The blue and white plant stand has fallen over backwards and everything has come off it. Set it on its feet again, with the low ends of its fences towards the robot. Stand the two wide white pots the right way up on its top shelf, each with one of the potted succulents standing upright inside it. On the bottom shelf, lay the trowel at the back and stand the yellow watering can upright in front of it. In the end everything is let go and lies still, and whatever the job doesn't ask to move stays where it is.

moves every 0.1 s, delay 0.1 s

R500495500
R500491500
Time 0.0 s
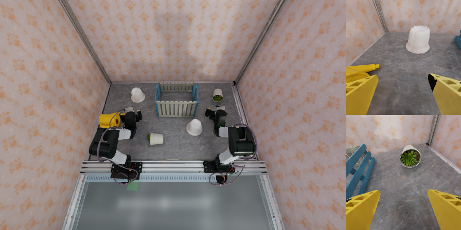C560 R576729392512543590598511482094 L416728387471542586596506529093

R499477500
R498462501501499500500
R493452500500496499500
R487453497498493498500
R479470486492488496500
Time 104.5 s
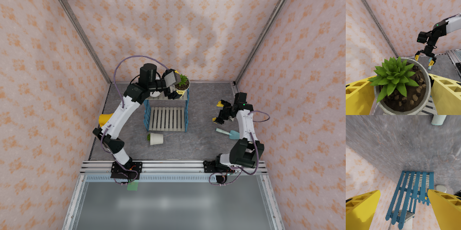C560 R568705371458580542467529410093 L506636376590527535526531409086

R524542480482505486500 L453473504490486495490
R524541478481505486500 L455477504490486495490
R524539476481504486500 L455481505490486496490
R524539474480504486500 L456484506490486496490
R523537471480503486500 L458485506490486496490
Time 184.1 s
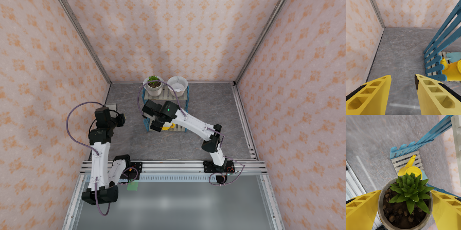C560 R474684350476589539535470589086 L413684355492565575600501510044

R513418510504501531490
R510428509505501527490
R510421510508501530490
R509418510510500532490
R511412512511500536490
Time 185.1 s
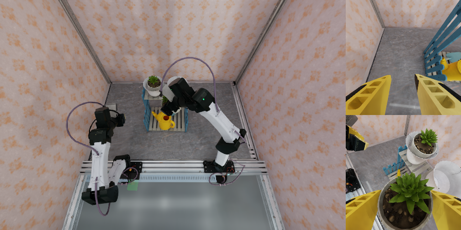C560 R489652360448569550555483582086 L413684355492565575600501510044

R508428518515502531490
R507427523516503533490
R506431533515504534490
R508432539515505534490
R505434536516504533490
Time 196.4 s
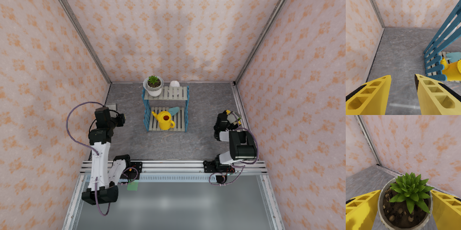C560 R606720372578523559559507419086 L413684355492565575600501510044

R498512502
R497510504
R497508505503498501490
R497504505503498501490
R498505504503498501490
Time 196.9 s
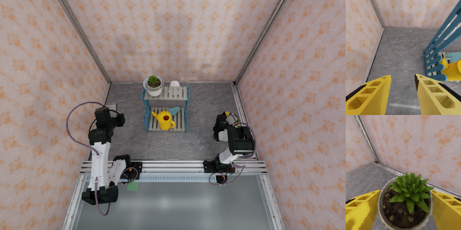C560 R606725372578524558559505419086 L413684355492565575600501510044

R498505504503498501490
R498506503502498501490
R497504503
R497500504
R497500504
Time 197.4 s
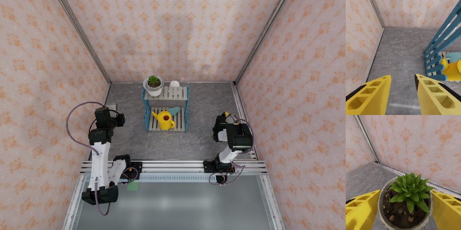C560 R606727372578523559559507419086 L413684355492565575600501510044

R498501503
R498501503
R498501503
R498502503
R498501503
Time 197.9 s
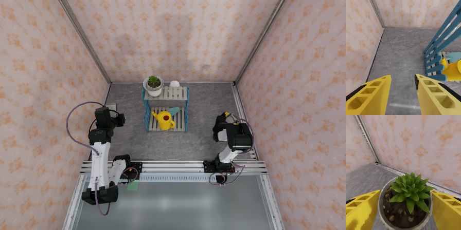C560 R606727372577523559559508420086 L413684355492565575600501510044

R498501502
hold
hold
hold
R500500500500500500514
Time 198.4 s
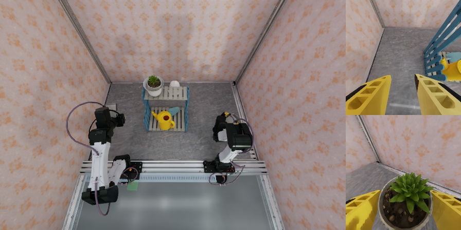C560 R606727373577523560560508420086 L413684355492565575600501510044

R500500500500500500508
R500500500500500500507
hold
R500503499
R500503499
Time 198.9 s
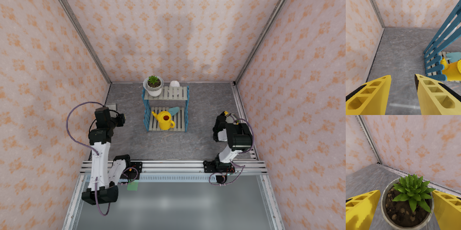C560 R606727373577522560560510421093 L413684355492565575600501510044

R498502497
R496501496
R491499492
R486497488
R482495483
R483494480497502500500
R485495478496503499500
R486497477496504499500
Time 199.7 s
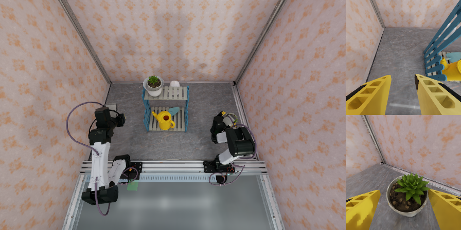C560 R599723371574522563562512423093 L413684355492565575600501510044

R485498476495504498500
R485498476494503497500
R480490481493500496500
R477483487493497495500
R471473499492492494500
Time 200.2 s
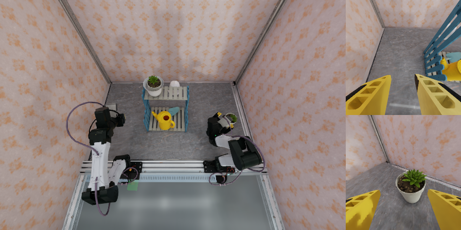C560 R589719367571522567566513426093 L413684355492565575600501510044

R468465510491488493500
R470466519488485492500
R473472524484481491500
R477484531481478492500
R479490535480475493500
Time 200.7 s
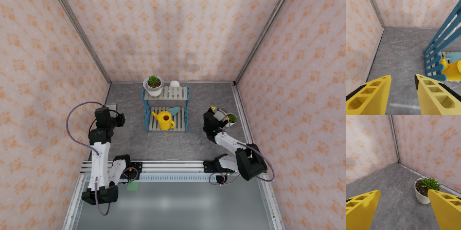C560 R577706375559524577578508438093 L413684355492565575600501510044

R485497527484481494500
R485504530484480495500
R484508535484478495500
R488504532487481496500
R486501536490479497500
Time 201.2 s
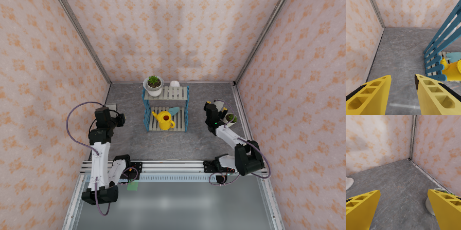C560 R573704388542534584590499456093 L413684355492565575600501510044

R483501538491476498500
R485502535492479498500
R483502536493477498500
R480502538495475498500
R483501534496478498500
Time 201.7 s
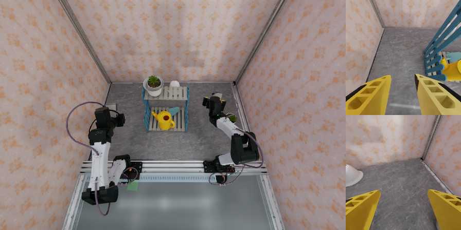C560 R569705401523541588597497477093 L413684355492565575600501510044

R481501535497477499500
R477499538499475500500
R480497534500478500500
R478500534501477500500
R475500535503475500500
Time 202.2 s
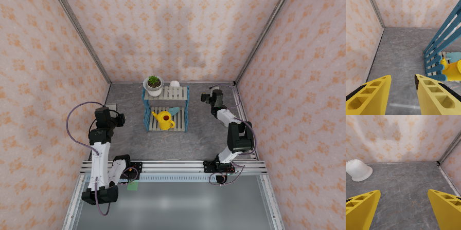C560 R565708415502546589600498499093 L413684355492565575600501510044

R478498531504479500500
R476498532506478501500
R473497534507477502500
R478493530508481501500
R475495530509480502500
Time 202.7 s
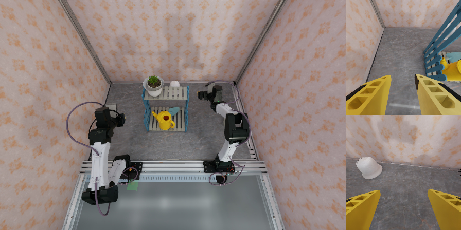C560 R557712426480546587598502522093 L413684355492565575600501510044

R472497530509478502500
R477494527509482502500
R474498526509481502500
R470500525510480503500
R475497523510483503500
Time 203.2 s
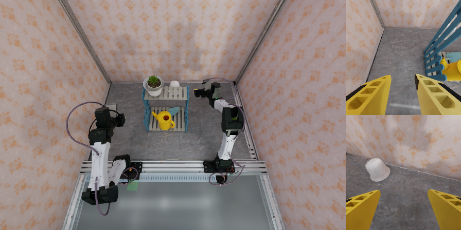C560 R549715436461540583591505541093 L413684355492565575600501510044

R471501521510482503500
R466502519510481503500
R470498518510483503500
R465502516510482503500
R457504514511481504500
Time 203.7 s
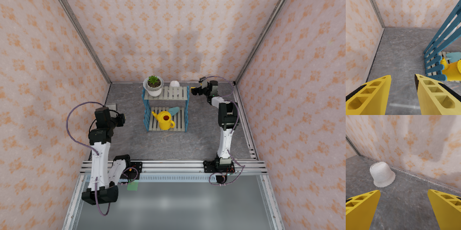C560 R542719444446533578583507555093 L413684355492565575600501510044

R461501512510483503500
R457506509510483503500
R455506507510482504500
R460504508510484504500
R459508503509485503500
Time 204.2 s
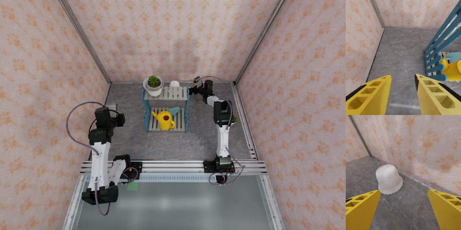C560 R529722450432523570573505569093 L413684355492565575600501510044

R461509499507486503500
R463508499507487503500
R467507499506488503500
R474506498505490503500
R478506497504492502500
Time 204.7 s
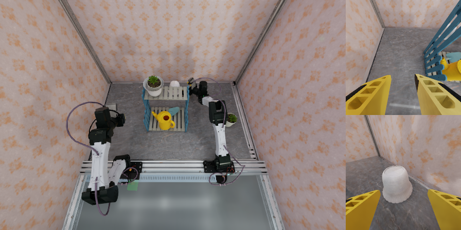C560 R517726451423517562563503578093 L413684355492565575600501510044

R481505497503493502500
R482505497503494502500
R482505497503494502500
R482506497502494502500
R482507497502494502500
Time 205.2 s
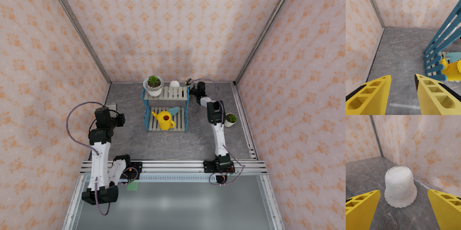C560 R513728450420515559560502580093 L413684355492565575600501510044

R484506497502494501500
R486505497502495501500
R489504497501496501500
R491503497501496501500
R491503498501496501500
